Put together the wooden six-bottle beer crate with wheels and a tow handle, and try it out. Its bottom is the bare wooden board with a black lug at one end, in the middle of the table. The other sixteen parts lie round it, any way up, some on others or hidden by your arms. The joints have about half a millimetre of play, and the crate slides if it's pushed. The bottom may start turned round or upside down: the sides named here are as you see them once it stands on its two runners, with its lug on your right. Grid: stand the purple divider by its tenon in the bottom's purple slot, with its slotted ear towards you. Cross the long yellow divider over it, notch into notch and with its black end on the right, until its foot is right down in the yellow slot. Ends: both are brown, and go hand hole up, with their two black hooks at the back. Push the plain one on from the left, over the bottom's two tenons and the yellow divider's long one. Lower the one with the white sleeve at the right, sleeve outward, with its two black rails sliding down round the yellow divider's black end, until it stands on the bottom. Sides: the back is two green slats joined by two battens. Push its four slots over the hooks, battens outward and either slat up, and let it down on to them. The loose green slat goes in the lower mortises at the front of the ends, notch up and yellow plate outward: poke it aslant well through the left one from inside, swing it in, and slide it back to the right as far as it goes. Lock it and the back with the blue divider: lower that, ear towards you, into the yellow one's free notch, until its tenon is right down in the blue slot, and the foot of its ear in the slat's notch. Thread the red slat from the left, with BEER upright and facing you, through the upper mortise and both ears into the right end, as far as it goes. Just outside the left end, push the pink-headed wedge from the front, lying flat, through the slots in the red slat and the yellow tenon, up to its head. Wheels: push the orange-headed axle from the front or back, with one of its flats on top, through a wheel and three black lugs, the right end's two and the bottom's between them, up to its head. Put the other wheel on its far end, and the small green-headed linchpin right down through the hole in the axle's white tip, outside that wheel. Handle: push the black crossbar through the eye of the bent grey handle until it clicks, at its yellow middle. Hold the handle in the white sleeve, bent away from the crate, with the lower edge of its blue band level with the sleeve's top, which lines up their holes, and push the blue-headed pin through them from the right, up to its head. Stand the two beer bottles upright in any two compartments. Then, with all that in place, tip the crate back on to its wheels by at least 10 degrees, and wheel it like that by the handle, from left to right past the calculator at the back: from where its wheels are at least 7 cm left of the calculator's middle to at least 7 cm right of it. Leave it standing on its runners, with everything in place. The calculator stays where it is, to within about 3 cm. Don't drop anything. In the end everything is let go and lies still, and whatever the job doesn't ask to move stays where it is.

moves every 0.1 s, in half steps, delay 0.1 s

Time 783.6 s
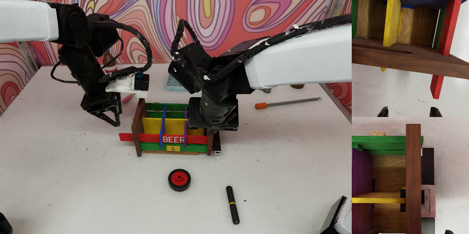C543 R519600353503587549600500492055 L463596357525597502508499400037

L483500562500456504500
L479498571500450504500
L477498575500446504500
L478498577500444504500
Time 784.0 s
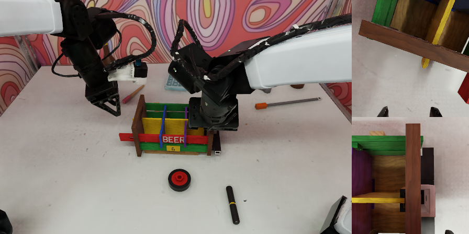C543 R519600353503587549600500492055 L461595367524597506529499404037

L478500577499444506500
L477500575497442505500
L476500576497442505500
R499484490 L476500574497442505500
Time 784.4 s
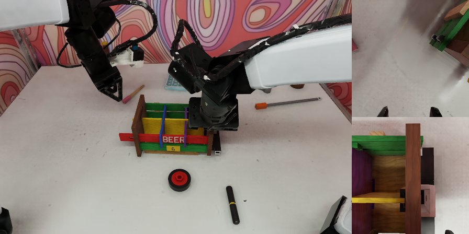C543 R519600353503587549600500492055 L458594380520597512554499416037

R498472483500498500500 L476500569499444506500
R498470483 L480502546499458506500
R496458484 L481504537497462505500
R496450484 L483504534497466505500
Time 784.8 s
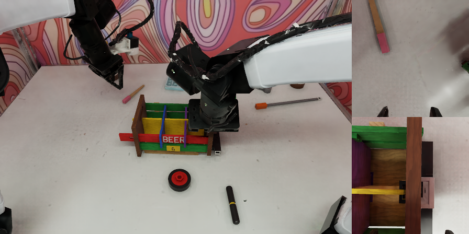C543 R520600351505588547600498494055 L456593391516597516573499432037

R496448484504502505500 L483504537498470503500
R497452485504504505500 L484508532500474504500
R502464489504504505500 L486508520497480505500
R502468489504504505500 L491508516499484506500
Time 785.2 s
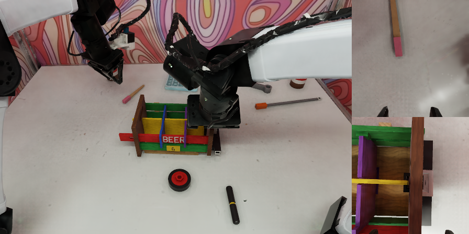C543 R519595349505588547600497495055 L454593396514597518582499442037

R501466491504504505500 L492506514500486504500
R499462490505504507500 L491508516500488504500
R496460491505504507500 L492508518500488504500
R499460490505504507500 L491508520500488504500
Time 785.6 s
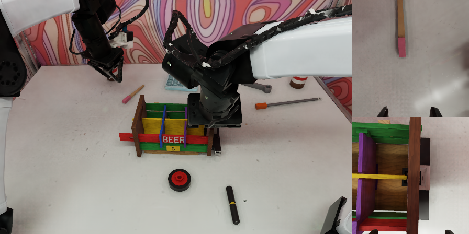C543 R519593348505588546600497495055 L454592397513598517585498447037

R498466492505504507500 L491508516500490504500
R499472495506504506500 L491508508500492504500
R499476497506502506500 L493508505500494504500
R498476499506502506500 L493508505
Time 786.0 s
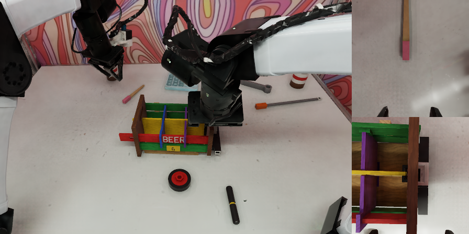C543 R519591346505588546600497495055 L453592399512598518587498451037

R497478501505502507500 L494508506
R497478501505502507500 L494508506
R497480501505502507500 L496508507
R497486501504502505500 L497506505
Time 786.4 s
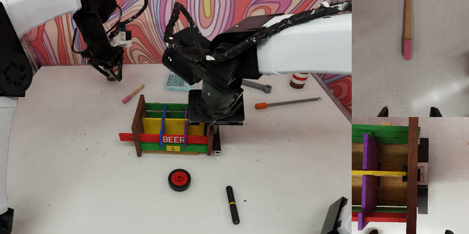C543 R519589346504588547600498494055 L453593399511598517588499452037

R498496499 L500502504
R500500500
L501498503
hold
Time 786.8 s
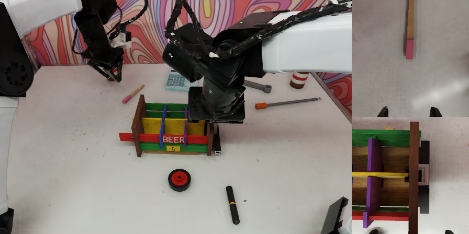C543 R519588346503587549600500494055 L452594399509598517588500452037

hold
hold
hold
hold
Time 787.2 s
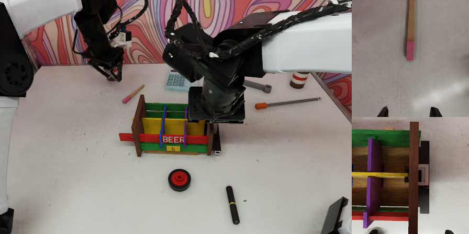C543 R519588346503587549600500494055 L452593400510598518588500452037

L505522503
L509544508500502500500
L512574512
L513592514
L513592517
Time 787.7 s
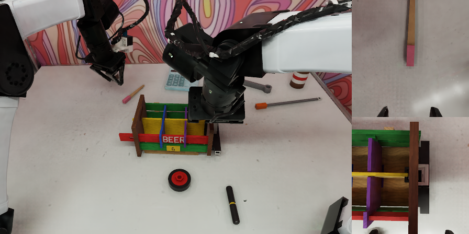C543 R519588346503587549600500494055 L453599401510598518588500452037

L514584520
L513568517
L512556516504504498500
L509542508
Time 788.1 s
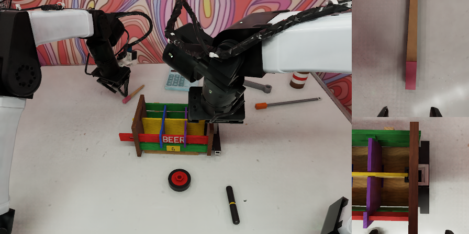C543 R519588346503587549600500494055 L454612403510598517588500452037

L510538506
L510536503
L507536500
L507538495
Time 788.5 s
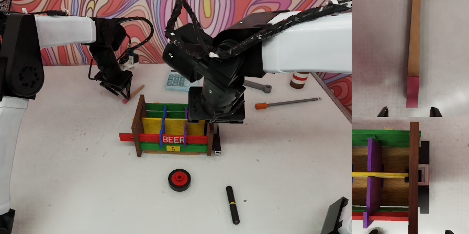C543 R519588346503587549600500494055 L454615406510597520588500452037

L507532492
L506530494
L506532494
L507532492
